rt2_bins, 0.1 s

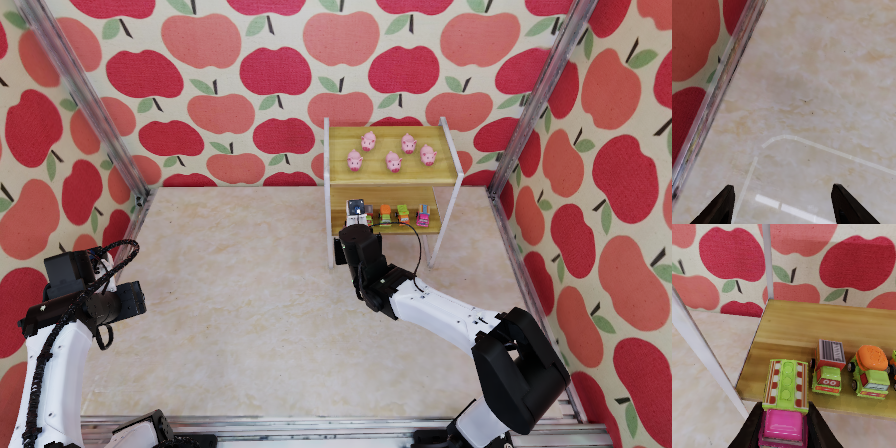R 418 -87 214, 93 10 -36, 11 -99 1, 30. L 260 406 177, 53 17 -83, 33 -95 1, 69. Camera -110 -40 890, 63 -1 -78, -2 -100 0

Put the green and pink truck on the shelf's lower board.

0 136 129 124 128 128 128 184 128 128 128 128 128 128 65
